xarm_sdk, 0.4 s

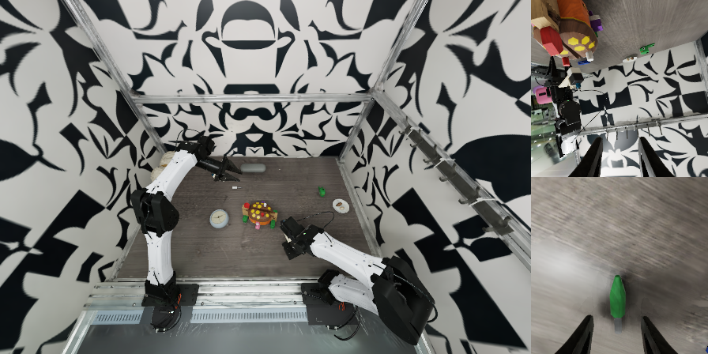R 161 -182 28, 15 7 -99, 41 -91 0, 44. L 405 54 239, -12 -88 -46, 94 -25 23, 31. Camera -54 -57 801, 63 -1 -78, -1 -100 1
right.set_servo_cartesian([160.9, -181.5, 27.8, 180.0, -9.5, 24.4])
right.set_gripper_position(407)
left.set_servo_cartesian([405.1, 53.5, 239.4, 153.8, 59.3, 52.2])
left.set_gripper_position(290)

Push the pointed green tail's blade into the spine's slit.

right.set_servo_cartesian([164.5, -179.6, 16.4, 180.0, -9.8, 24.7])
right.set_gripper_position(415)
left.set_servo_cartesian([405.0, 53.5, 239.3, 153.5, 59.2, 52.0])
left.set_gripper_position(288)
